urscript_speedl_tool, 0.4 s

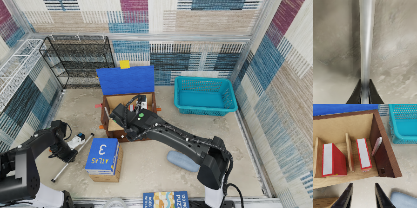R -56 652 440, 9 70 71, 99 -2 -11, 35. L -423 856 337, -2 100 -1, 88 1 -48, 10. Camera 876, 0 78 63, 100 0 0

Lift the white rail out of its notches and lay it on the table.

speedl(in_tool([0.002, -0.001, -0.001, 0.01, 0.00, 0.01]), a=5) # right
rq_move(155) # right
speedl(in_tool([-0.001, 0.002, -0.002, 0.00, 0.01, 0.00]), a=5) # left
rq_move(255) # left
